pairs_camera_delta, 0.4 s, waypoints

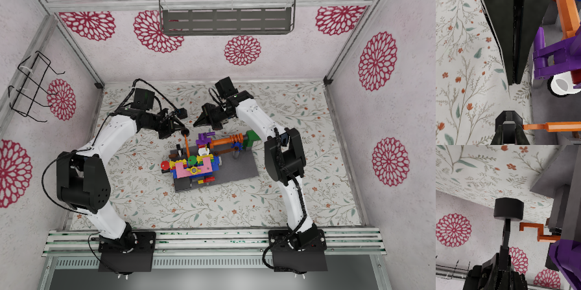R -81 -79 884, -81 35 47, 31 94 -17, 0. L -143 -71 881, 67 8 74, 19 94 -28, 10. Camera 905, -2 -44 -90

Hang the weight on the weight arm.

R: position x=+1 y=-1 z=+0 rotation rx=+0.7 ry=-0.1 rz=+0.0 | L: position x=+1 y=+11 z=+5 rotation rx=-1.5 ry=-1.0 rz=+0.2 grip=-10
